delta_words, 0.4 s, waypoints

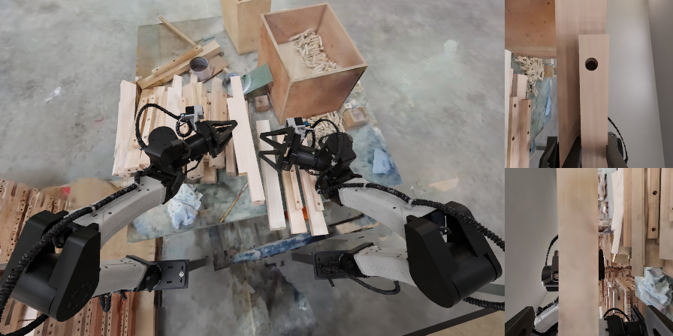R 42 518 264, -96 3 28, 1 100 -4, 94. L -41 500 312, 83 2 56, 0 -100 3, 18. Camera 735, 2 93 36, 100 -2 0

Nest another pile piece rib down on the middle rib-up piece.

R left 36 up 12 away 22 ccw 2 tipleft 1 close 4 L right 1 up 25 near 4 tipaway 4 cw 1 tipright 1 close 18
